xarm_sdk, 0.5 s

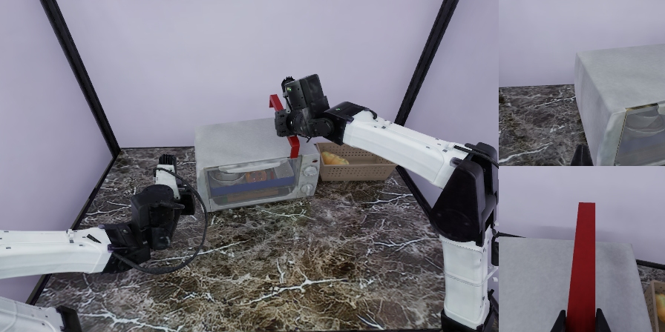R 491 -84 284, 86 19 -47, 21 -98 -2, 21. L 325 196 210, 99 -4 -15, -4 -100 1, 0. Camera -159 22 684, 75 0 -66, -2 -100 -2
right.set_servo_cartesian([490.6, -84.4, 283.6, -178.1, -61.9, 10.6])
right.set_gripper_position(183)
left.set_servo_cartesian([325.0, 196.4, 210.5, 177.3, -81.6, 0.2])
left.set_gripper_position(0)

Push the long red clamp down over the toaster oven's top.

right.set_servo_cartesian([496.4, -100.4, 285.7, -180.4, -62.2, 9.4])
right.set_gripper_position(0)
left.set_servo_cartesian([325.0, 196.4, 210.6, 177.2, -81.6, 0.3])
